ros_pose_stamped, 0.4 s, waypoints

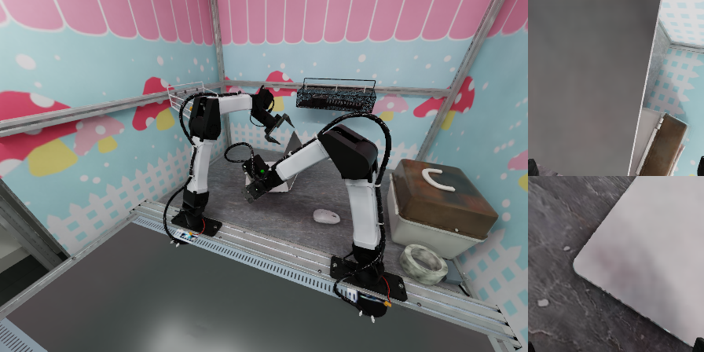R 216 132 68, 61 44 -66, 76 -55 34, 99. L 456 81 241, 36 -68 -64, 37 -52 77, 100. Camera -395 -131 554, 79 30 -54, 36 -93 0
right_pose: {position: {x: 0.2165, y: 0.1324, z: 0.0684}, orientation: {x: -0.779, y: -0.472, z: -0.412, w: 0.030}}
right_gripper: {position: 0.0993}
left_pose: {position: {x: 0.4561, y: 0.0810, z: 0.2407}, orientation: {x: 0.868, y: 0.253, z: 0.086, w: 0.418}}
left_gripper: {position: 0.0998}

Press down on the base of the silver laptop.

right_pose: {position: {x: 0.2153, y: 0.1286, z: 0.0870}, orientation: {x: -0.779, y: -0.458, z: -0.426, w: 0.036}}
right_gripper: {position: 0.0998}
left_pose: {position: {x: 0.4555, y: 0.0871, z: 0.2604}, orientation: {x: 0.867, y: 0.247, z: 0.108, w: 0.420}}
